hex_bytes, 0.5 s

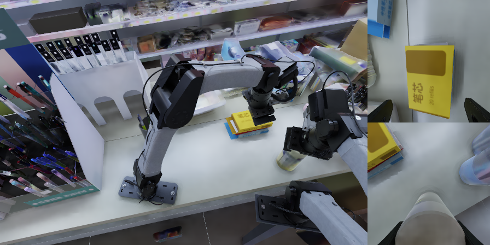R 315 511 298, 14 91 40, 94 0 -34, 64. L 226 516 454, 19 93 31, 18 27 -94, 91. Camera 630, -7 77 63, 100 9 0

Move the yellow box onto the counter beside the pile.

80080080080080080075D7F480E8AC7E182282A000
